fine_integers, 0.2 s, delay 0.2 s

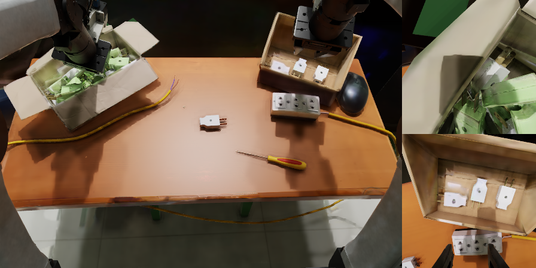R 438 -238 131, 26 -4 -97, -26 -97 -3, 39. L 478 226 60, 38 10 -92, -23 -95 -20, 31. Camera 28 3 564, 46 -3 -89, -4 -100 1
43771,-23809,13063,30858,-4123,4097,3881,47762,22623,5978,-29049,4041,-5451,3110

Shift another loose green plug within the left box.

43753,-23807,13056,30859,-4122,4074,3887,47669,22523,10544,-29163,4039,-5393,0
